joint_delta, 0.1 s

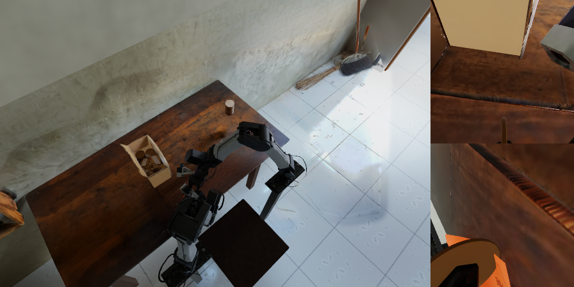R joints 46 125 70 -2 -46 40, 237 106 12, -25 77 -59, 21 -55 -81, 0. L joints -65 101 21 25 -61 -52, 247 135 28, 91 12 -39, 14 -99 2, 2. Camera -175 300 1147, 41 -35 -84, -65 -76 0

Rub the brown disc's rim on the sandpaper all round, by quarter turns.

R502506500478516497500 L480494484490496488498
